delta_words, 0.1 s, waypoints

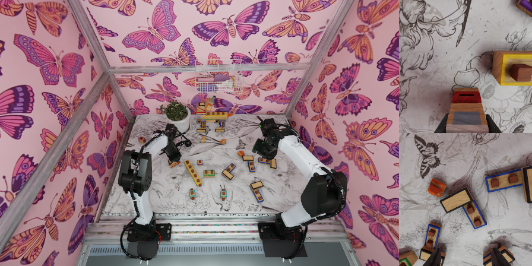R 300 761 456, -5 97 25, 87 16 -47, 48. L -147 854 488, 16 98 9, 49 0 -87, 31. Camera 908, -1 79 62, 100 2 0

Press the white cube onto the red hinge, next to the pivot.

R right 0 tipaway 0 open 1 L left 5 down 18 near 14 tipnear 5 ccw 1 tipleft 2 close 31
